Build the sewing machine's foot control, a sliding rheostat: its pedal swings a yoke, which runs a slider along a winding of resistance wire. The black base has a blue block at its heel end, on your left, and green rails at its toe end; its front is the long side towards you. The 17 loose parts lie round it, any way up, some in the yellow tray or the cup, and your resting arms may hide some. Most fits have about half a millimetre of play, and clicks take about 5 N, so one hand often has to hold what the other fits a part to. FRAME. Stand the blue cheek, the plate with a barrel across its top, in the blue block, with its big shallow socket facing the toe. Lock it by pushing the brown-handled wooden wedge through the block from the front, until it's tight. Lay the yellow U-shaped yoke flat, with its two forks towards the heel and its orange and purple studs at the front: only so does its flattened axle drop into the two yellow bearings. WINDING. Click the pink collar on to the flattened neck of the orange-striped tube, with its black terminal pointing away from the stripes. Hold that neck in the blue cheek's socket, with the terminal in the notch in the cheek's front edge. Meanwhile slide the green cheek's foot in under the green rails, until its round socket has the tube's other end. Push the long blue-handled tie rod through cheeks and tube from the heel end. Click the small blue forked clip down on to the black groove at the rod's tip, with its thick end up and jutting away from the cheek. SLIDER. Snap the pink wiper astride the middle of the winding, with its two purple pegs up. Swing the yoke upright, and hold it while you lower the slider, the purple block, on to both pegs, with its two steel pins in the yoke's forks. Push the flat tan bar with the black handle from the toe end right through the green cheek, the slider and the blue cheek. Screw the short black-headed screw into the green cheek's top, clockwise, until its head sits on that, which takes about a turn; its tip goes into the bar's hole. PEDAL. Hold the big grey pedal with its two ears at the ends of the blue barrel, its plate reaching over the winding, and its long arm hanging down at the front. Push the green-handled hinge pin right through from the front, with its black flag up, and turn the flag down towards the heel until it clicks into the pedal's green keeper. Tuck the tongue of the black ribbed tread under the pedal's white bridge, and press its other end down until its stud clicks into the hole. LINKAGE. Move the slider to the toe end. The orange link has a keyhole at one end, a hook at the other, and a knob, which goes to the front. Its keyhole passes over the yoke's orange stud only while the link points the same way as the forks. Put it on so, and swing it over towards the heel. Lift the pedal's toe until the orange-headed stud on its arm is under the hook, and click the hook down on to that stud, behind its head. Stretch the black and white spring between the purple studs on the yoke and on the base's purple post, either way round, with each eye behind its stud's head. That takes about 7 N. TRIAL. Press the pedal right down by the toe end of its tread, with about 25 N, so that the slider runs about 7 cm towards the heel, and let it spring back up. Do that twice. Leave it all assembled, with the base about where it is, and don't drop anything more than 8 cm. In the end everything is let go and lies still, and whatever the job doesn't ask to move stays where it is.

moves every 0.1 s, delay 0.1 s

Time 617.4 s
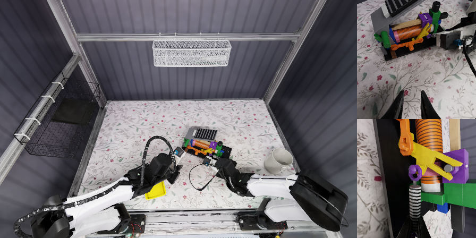C551 R557708346501558581535424554013 L502686329555562556571500429024

R499500500500499500516
R499500500500499500516
R499500500500499500513
R494495504502499504500
R494494504502499504500
